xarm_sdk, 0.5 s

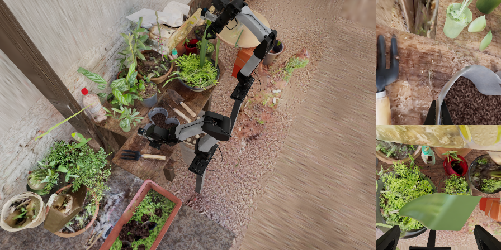R 273 -307 314, 47 3 -88, 2 -100 -2, 95. L 301 341 67, 67 0 -74, 18 -97 17, 7. Camera -176 762 1361, 23 -41 -88, -87 -49 0
right.set_servo_cartesian([273.2, -306.9, 314.0, -178.9, -28.1, 0.9])
right.set_gripper_position(850)
left.set_servo_cartesian([300.7, 340.8, 67.4, 167.0, -40.6, 19.1])
left.set_gripper_position(62)

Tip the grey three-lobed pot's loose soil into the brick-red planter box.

right.set_servo_cartesian([273.1, -306.8, 314.1, -178.9, -28.1, 0.9])
left.set_servo_cartesian([296.8, 338.1, 53.9, 165.5, -37.7, 21.6])
left.set_gripper_position(0)
